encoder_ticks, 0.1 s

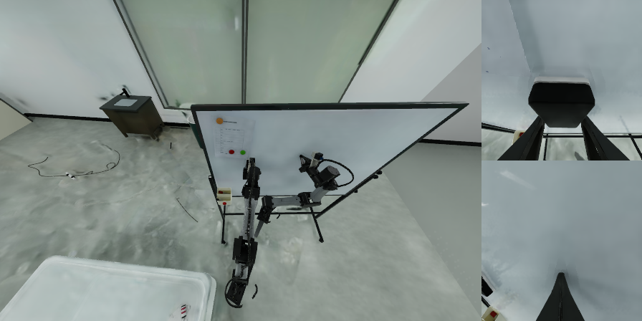R joints 28 6 95 -73 71 -7, -82 -453 1410, 71 -70 9, -68 -72 -14, 0. L joints -73 106 104 -19 -10 -2, 191 -300 1324, 44 -83 -36, -89 -45 -4, 52. Camera 9 206 2046, 28 -57 -77, -90 -44 0
2368,2113,3127,1213,2861,1970,0,1217,3253,3233,1827,1930,2030,52

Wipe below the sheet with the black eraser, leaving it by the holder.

2389,2107,3129,1222,2889,1967,0,1290,3216,3203,1852,1969,2053,49
